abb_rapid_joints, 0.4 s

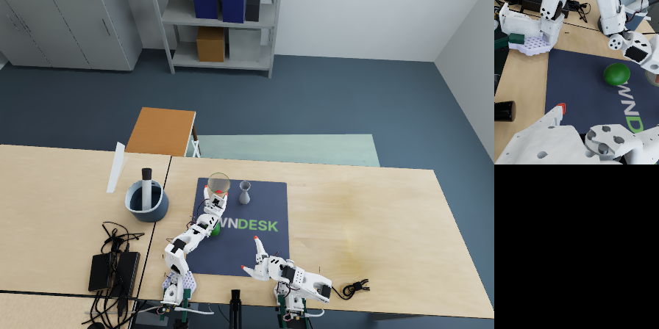R joints -77 -92 68 54 -67, 57 -30 103, 25 79 -57, 95 -9 29, 92. L joints 21 9 40 -50 80, 297 70 111, 91 -41 -1, -40 -89 -24, 71. Camera -138 -23 971, 55 0 -83, 5 -100 3
T_ROB_R: MoveAbsJ [-77.2,-92.3,68.0,54.1,-66.7], vmax, fine, tool0;
T_ROB_R: g_MoveTo 91.5;
T_ROB_L: MoveAbsJ [21.3,8.8,40.3,-49.7,80.1], vmax, fine, tool0;
T_ROB_L: g_MoveTo 70.6;

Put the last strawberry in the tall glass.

T_ROB_R: MoveAbsJ [-77.3,-91.4,67.1,54.4,-66.9], vmax, fine, tool0;
T_ROB_R: g_MoveTo 92.8;
T_ROB_L: MoveAbsJ [14.5,14.9,31.6,-47.4,92.4], vmax, fine, tool0;
T_ROB_L: g_MoveTo 29.6;
